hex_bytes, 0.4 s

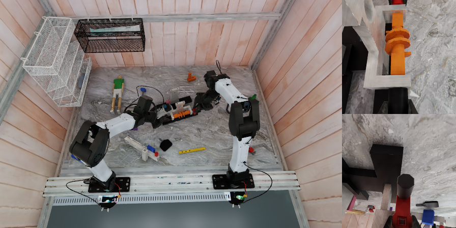R 127 876 520, -49 86 -12, 36 8 -93, 20. L -32 881 468, 72 64 26, 30 5 -95, 20. Camera 966, -1 87 49, 100 1 0

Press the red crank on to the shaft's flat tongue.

76081882A851770854FFF87A813808808873841FFF
